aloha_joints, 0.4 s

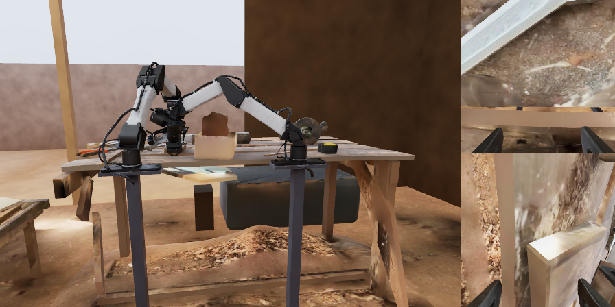R joints 68 148 123 -42 36 -37, 307 185 14, 66 8 -74, 74 10 67, 71. L joints -16 131 109 -62 -1 -18, 453 183 34, 11 -2 -99, 4 -100 2, 70. Camera -1000 87 237, 97 -13 -19, -13 -99 -1
[-0.281, 2.294, 1.909, -1.075, -0.013, -0.316, 0.75, 1.185, 2.577, 2.143, -0.727, 0.622, -0.648, 0.75]

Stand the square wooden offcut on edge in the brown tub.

[-0.299, 2.247, 1.776, -1.036, -0.031, -0.354, 0.74, 1.185, 2.580, 2.144, -0.727, 0.632, -0.648, 0.76]
